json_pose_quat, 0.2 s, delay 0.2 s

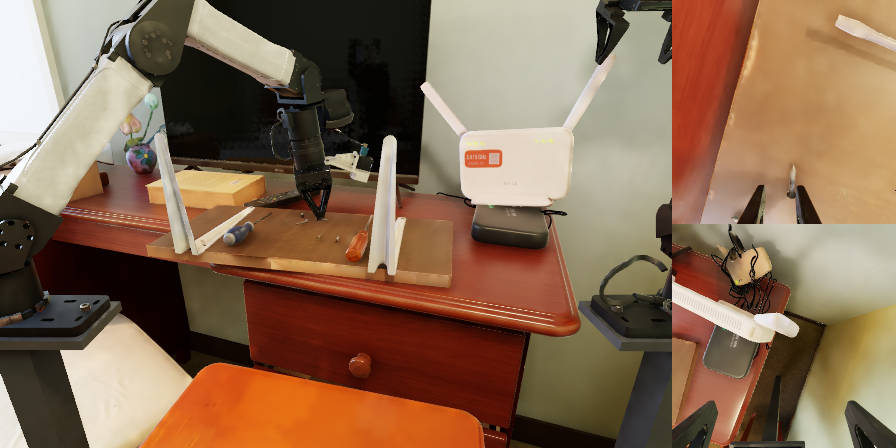R 278 -447 310, 45 0 -89, -1 -100 0, 95. L 334 53 40, 4 -14 -99, -99 -12 -2, 23. Camera -408 1 289, 94 2 -35, 2 -100 -1
{"right": {"position": [0.278, -0.447, 0.310], "rotation": [0.001, -0.973, 0.005, -0.232], "gripper": 0.095}, "left": {"position": [0.334, 0.053, 0.040], "rotation": [0.041, 0.747, -0.660, 0.063], "gripper": 0.023}}

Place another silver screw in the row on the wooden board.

{"left": {"position": [0.327, 0.046, 0.037], "rotation": [0.054, 0.741, -0.666, 0.062], "gripper": 0.022}}
